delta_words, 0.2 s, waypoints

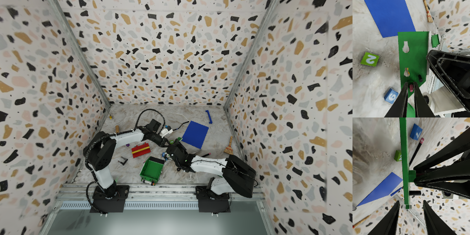R 42 753 410, -3 44 90, -61 -72 33, 46. L -17 774 396, 77 63 -12, 44 -65 -62, 13. Camera 872, 3 76 64, 100 -4 0

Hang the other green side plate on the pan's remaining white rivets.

R left 2 down 5 near 2 ccw 1 tipleft 1 open 1 L right 0 tipaway 0 close 13
